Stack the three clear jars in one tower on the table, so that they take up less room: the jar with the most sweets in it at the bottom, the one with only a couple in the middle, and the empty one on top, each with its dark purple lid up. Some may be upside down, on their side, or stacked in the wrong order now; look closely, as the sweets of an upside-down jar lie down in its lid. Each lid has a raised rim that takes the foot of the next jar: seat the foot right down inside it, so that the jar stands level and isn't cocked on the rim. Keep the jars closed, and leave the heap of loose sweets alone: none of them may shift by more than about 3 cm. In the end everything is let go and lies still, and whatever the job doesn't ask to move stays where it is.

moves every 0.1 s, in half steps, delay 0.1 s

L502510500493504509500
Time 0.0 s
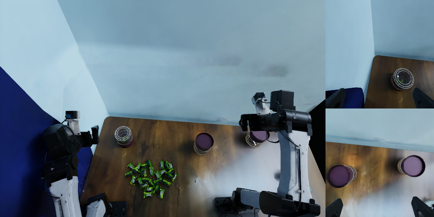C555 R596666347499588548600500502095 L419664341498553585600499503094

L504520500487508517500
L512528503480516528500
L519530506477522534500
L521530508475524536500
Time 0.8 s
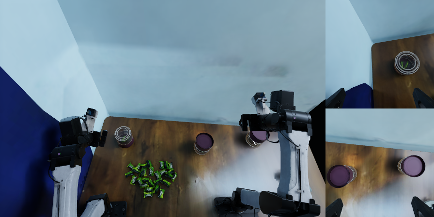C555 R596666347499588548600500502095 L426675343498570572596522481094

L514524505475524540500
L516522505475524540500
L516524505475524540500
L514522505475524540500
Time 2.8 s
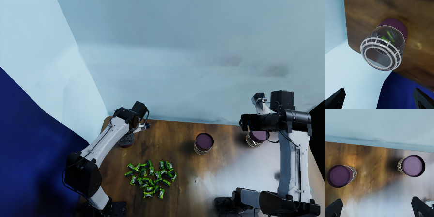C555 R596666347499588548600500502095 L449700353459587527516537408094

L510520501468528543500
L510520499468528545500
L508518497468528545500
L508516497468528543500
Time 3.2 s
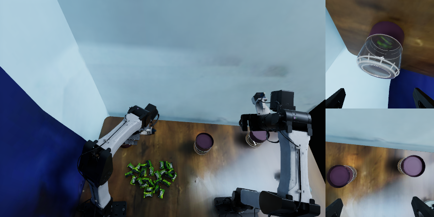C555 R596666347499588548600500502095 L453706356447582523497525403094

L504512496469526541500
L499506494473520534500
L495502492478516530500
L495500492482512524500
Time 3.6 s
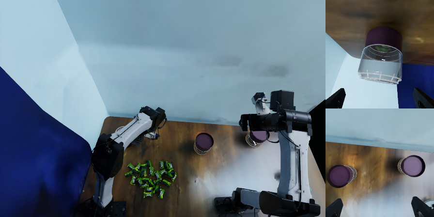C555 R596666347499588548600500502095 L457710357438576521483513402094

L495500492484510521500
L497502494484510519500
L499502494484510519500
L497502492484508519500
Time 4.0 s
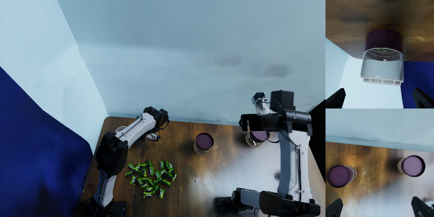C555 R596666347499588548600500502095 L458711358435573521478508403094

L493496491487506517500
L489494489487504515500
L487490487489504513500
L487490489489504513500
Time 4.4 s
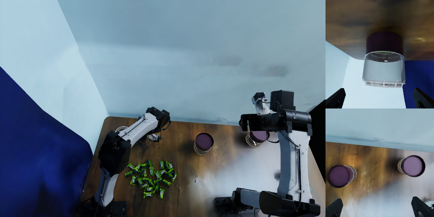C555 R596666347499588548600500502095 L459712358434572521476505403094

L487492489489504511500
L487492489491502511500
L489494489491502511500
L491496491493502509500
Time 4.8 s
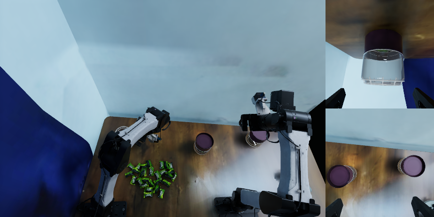C555 R596666347499588548600500502095 L459712358432571520475503403094

L496498494496500504500
L498498496
hold
hold
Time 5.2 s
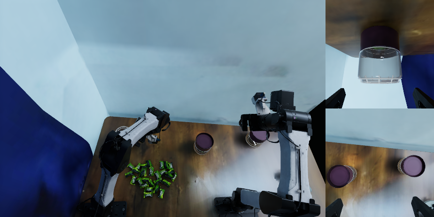C555 R596666347499588548600500502095 L458711357430569518474500403094

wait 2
L497508508
L491518513504502498500
L481528516
L473536516
L466534519
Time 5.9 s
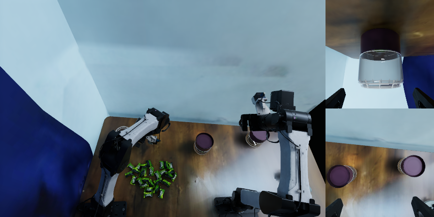C555 R596666347499588548600500502095 L457714357430569519473499404094

L466528523506500496500
L468524521508500495500
L471520517508500495500
L473516516508502495500
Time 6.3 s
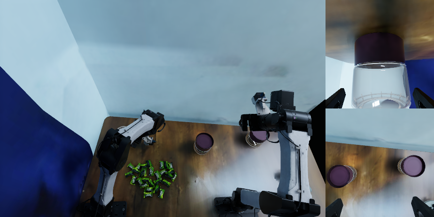C555 R596666347499588548600500502095 L451720359429569517474497404094

L475512516510502495500
L477508516509502493500
L481504516509500493500
L483500515509500493500
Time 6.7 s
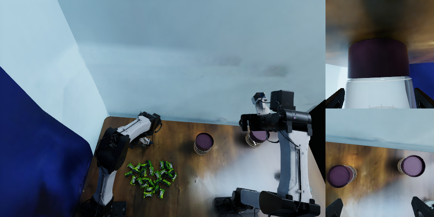C555 R596666347499588548600500502095 L447724359429569517473496404094

L485500513510500495500
L483500508508500495500
L482498506508500497500
L482496506508498495500
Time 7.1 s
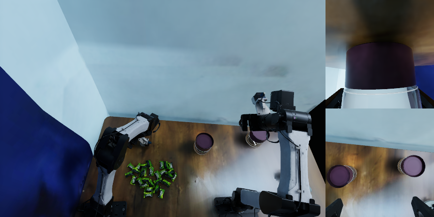C555 R596666347499588548600500502095 L445727360429569517473496404094

L487492507508498495500
L491490507508498495500
L495488506508500495500
L496488504508500495500
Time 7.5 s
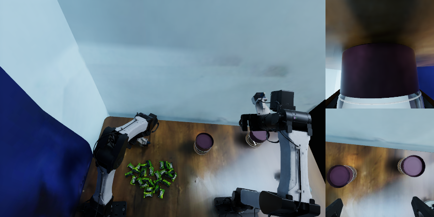C555 R596666347499588548600500502095 L444727360429569516474496404094

L496488504508500495500
L494488504508500495500
L496488504508498497500
L496492504
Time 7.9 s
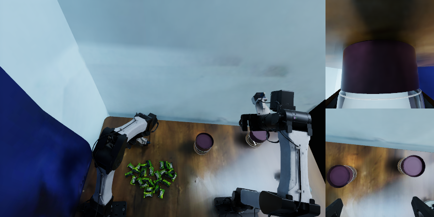C555 R596666347499588548600500502095 L444726361430569518473498404094

hold
hold
hold
hold
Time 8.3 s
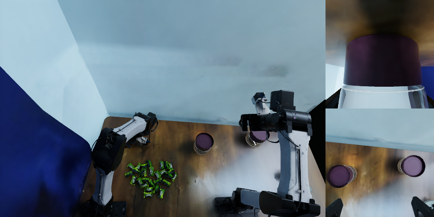C555 R596666347499588548600500502095 L444726361430569519474500404094

hold
L500502498500500500460
L500502498500500500460
L500502498500500500460
L500502498500500500460
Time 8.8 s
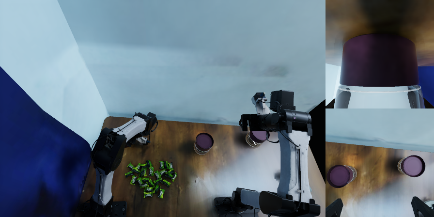C555 R596666347499588548600500502095 L444726361430569519474500404080

L500502500500500500460
L500502500
hold
L500490496498500500490
L497478492496500502490
L501470494497496494490
L508462497501494486490
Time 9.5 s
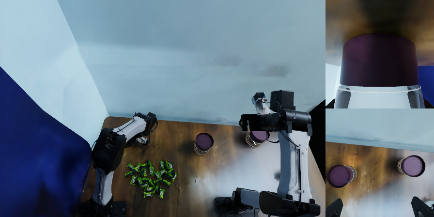C555 R596666347499588548600500502095 L443725361430569519474499404080

L516458503508488471490
L520460504513482459490
L528466502512478453490
L534474501514476449490
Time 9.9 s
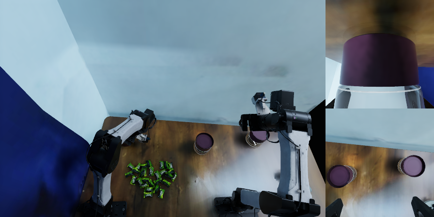C555 R596666347499588548600500502095 L444722361436574518478504402080

L547480504513476447490
L555482505515476444490
L563482511517476442490
L569482514519474442490
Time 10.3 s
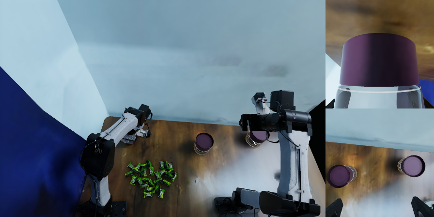C555 R596666347499588548600500502095 L448719359453587515494514401080

L574482516521474440490
L578484517521474440490
L580486517521474440490
L582492515519476440490
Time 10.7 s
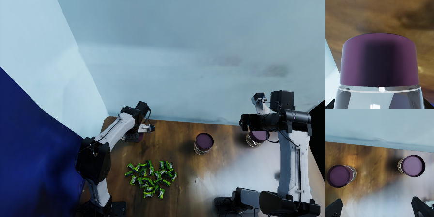C555 R596666347499588548600500502095 L456717360474595519511522403080

L584496515519476440490
L586494519519476438490
L590490522521476438490
L592486524523476436490
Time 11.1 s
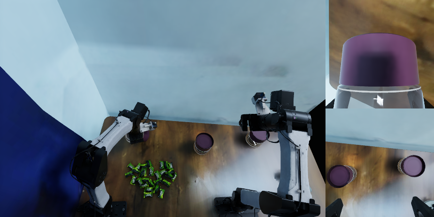C555 R596666347499588548600500502095 L463719359493597522529523407080

L593486526525478436490
L593482528525478436490
L593480530527480435490
L593476532528480433490
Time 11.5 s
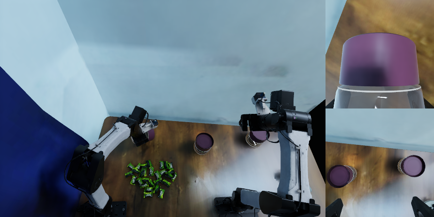C555 R596666347499588548600500502095 L471722359512595529547520414080

L585474533528480433490
L583470537530480433490
L578466539532482433490
L576462540534482433490
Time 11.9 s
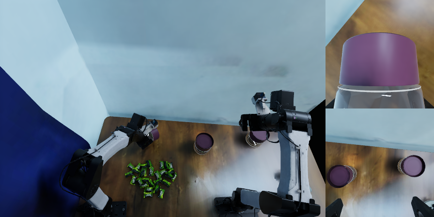C555 R596666347499588548600500502095 L477725359527589538561515422080

L563464535533484435490
L555466531531486439490
L547470530526494454490
L540474527521500466490
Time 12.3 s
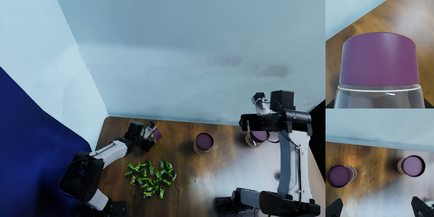C555 R596666347499588548600500502095 L481730358541577549573504432080

L536472525518504476490
L532482523517506483490
L530492522513506485490
L528498518511506487490
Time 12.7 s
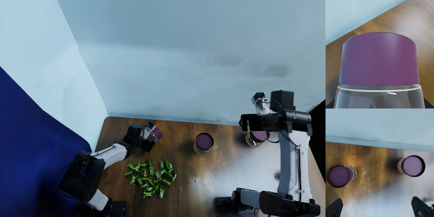C555 R596666347499588548600500502095 L483730359546571554575502434080

L527500516509508489490
L525498514509508489490
L525502512507508491490
L523508508505508492490
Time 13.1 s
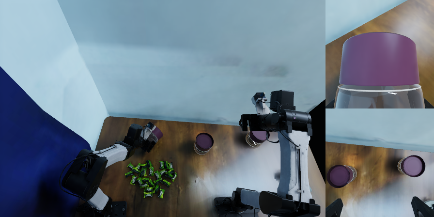C555 R596666347499588548600500502095 L483731360546570555575502434080

L521508506503506494490
L518508504503506494490
L518506502501506494490
L516506503502506496490
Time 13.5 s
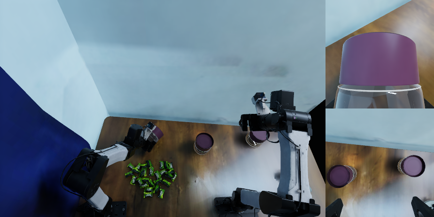C555 R596666347499588548600500502095 L484731361547568556575502434080

L516506501502506496490
L516506501502506496490
L514506501500506496490
L510506499
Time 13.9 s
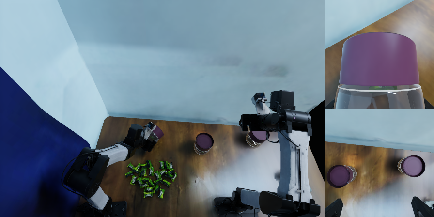C555 R596666347499588548600500502095 L485731362548567556575502434080

L508506497
L506506497
L504506496
L502506496
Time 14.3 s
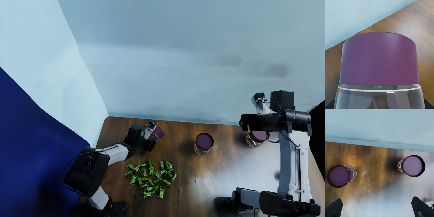C555 R596666347499588548600500502095 L486731362550566556574501433080

L502506496
L502506496
L502506496496502502515
L500506496496502502515
L500506496498500502513
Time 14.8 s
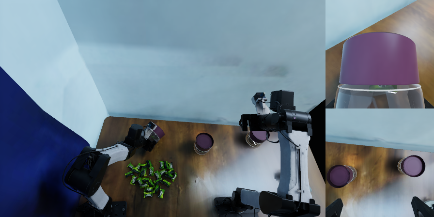C555 R596666347499588548600500502095 L486732361550567555574500432087

L502492504
L498476502508500497500
L494472497506500497500
L485464489
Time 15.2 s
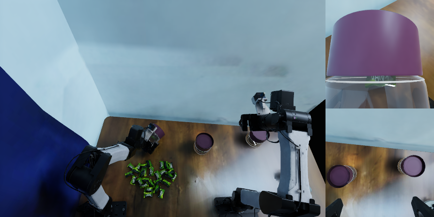C555 R596666347499588548600500502095 L485735360549570552573499432093

L482458481
L474460472502502500500
L467466467498500502500
L461474463489498511500
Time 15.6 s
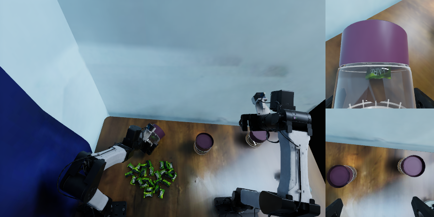C555 R596666347499588548600500502095 L484730357550569552573499432093

L460480459480498520500
L467482469472498526500
L470474482471498533500
L477472492469498537500
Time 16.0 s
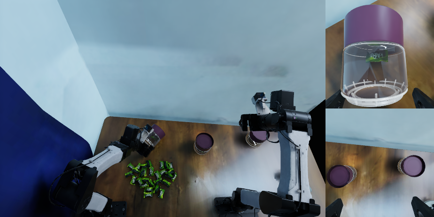C555 R596666347499588548600500502095 L480726352545578545573497432093

L479482490463498541500
L485498487458498544500
L485504485454498546500
L485500489454498546500
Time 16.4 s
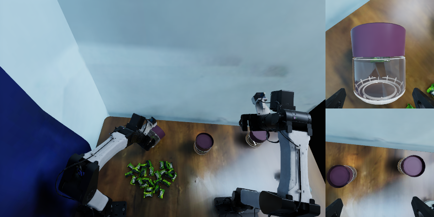C555 R596666347499588548600500502095 L480721354534588534573498432093

L485494491456496546500
L485492491458496544500
L483492487458496544500
L481490484459496542500
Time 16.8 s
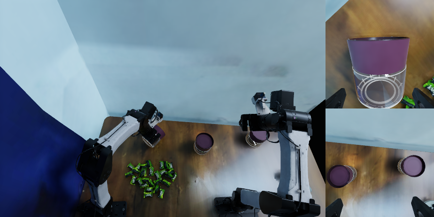C555 R596666347499588548600500502095 L483719358515598514573499431093

L480490482461496541500
L480490480469496533500
L478492482476496526500
L478494482484496519500
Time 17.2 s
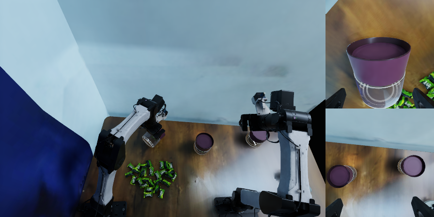C555 R596666347499588548600500502095 L486718360502600500573498431093

L483494491487496517500
L488494497491498515500
L492496501493498513500
L490498495493498513500
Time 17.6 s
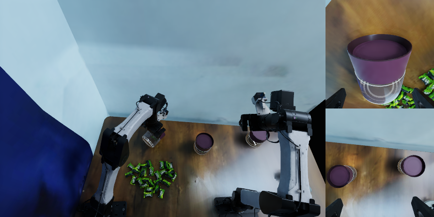C555 R596666347499588548600500502095 L486717361498600495573498432093

L487498491495498510500
L485498491495498510500
L485500491497498508500
L485500493497498508500
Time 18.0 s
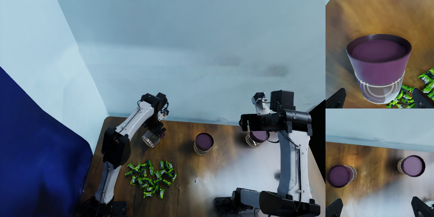C555 R596666347499588548600500502095 L486717361497600494573498432093

L486500495497498508500
L488500495499498506500
L492500497
L496500498
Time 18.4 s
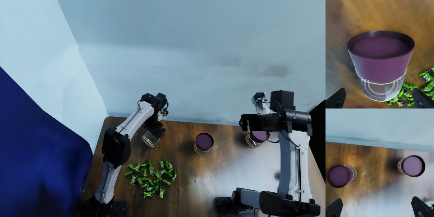C555 R596666347499588548600500502095 L484717360494600493573499432093

hold
hold
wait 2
L504512500500498500500
L508524501502496498500
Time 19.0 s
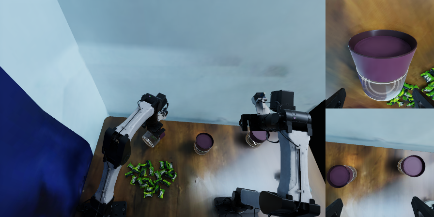C555 R596666347499588548600500502095 L484717360493600493574500432093

L508534499
L510536499504498498500
L512528505506498496500
L513518511509500493500
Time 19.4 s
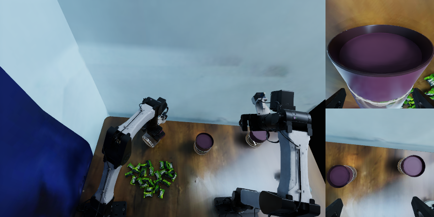C555 R596666347499588548600500502095 L483724357491599489575499434093

L511516513509500493500
L509512511509500493500
L511504513509500493500
L509502511509500493500
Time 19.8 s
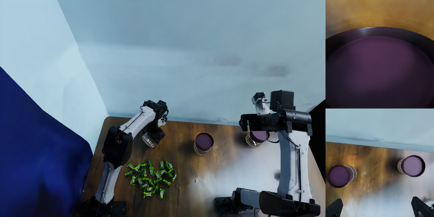C555 R596666347499588548600500502095 L483729357491599489575499434093

L509500509508500495500
L506502505508500495500
L507498507508500495500
L507494507508500495500
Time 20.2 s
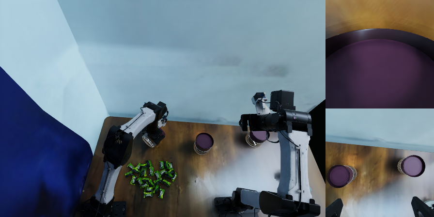C555 R596666347499588548600500502095 L483731357491599489575499434093

L509486509508500495500
L509484511508500495500
L509484509508500495500
L507484509508500495500
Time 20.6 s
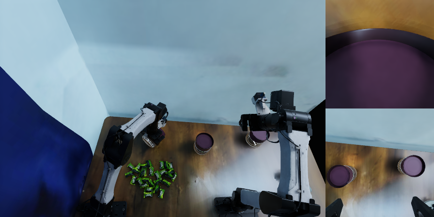C555 R596666347499588548600500502095 L483732357491599489575500434093

L507484507506500496500
L502488504
L502494502
hold
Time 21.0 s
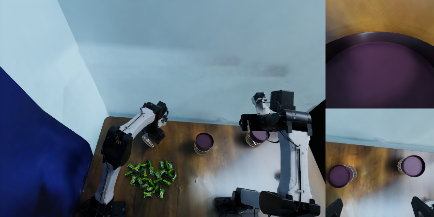C555 R596666347499588548600500502095 L484730358493599492575500434093

hold
hold
L500500500500500500460
L500500500500500500460
L500500500500500500460
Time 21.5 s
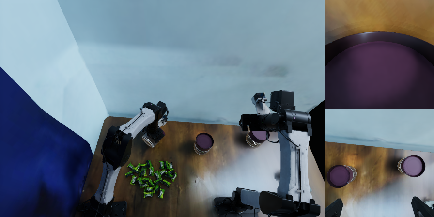C555 R596666347499588548600500502095 L484730358492599492575500434080

L500500500500500500460
L500502500500500500460
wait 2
L498490496498500500490
L495480492496500502490
L504466504503504494490
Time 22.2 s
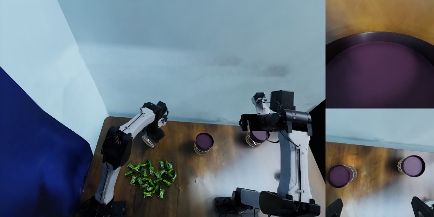C555 R596666347499588548600500502095 L484730358492599492575500434080

L515456515511506487490
L525448510516508477490
L535438505523512466490
L552428498527514460490
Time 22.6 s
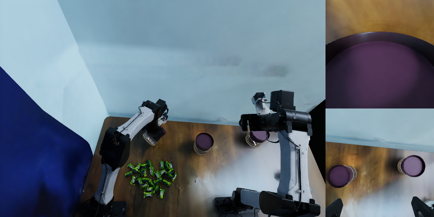C555 R596666347499588548600500502095 L485725359498600497574500433080

L566426494528516457490
L592426498530516455490
L606430497530518453490
L620428498530518453490
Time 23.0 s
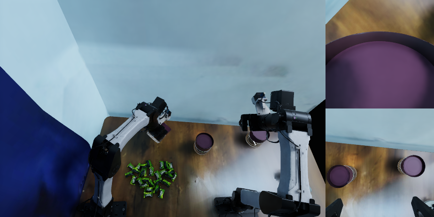C555 R596666347499588548600500502095 L494712357516598511569496428080

L628426499532516451490
L623432502530512453490
L613440502528510457490
L603444505525508460490
